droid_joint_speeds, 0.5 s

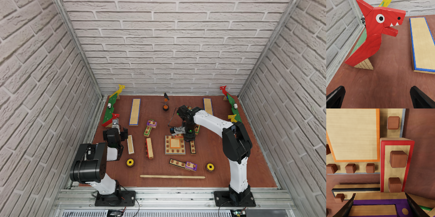R joints 33 118 92 -63 2 -57, 336 -93 64, 3 -1 -100, 100 -1 3, 63. L joints 4 92 21 45 -13 7, 376 367 76, 86 28 -43, 21 -96 -20, 93. Camera -118 65 903, 63 0 -78, 0 -100 0

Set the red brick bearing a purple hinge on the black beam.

[0.00, 0.08, -0.07, -0.05, 0.04, 0.00, 0.76, 0.00, 0.00, 0.00, 0.00, 0.00, 0.00, 0.01]
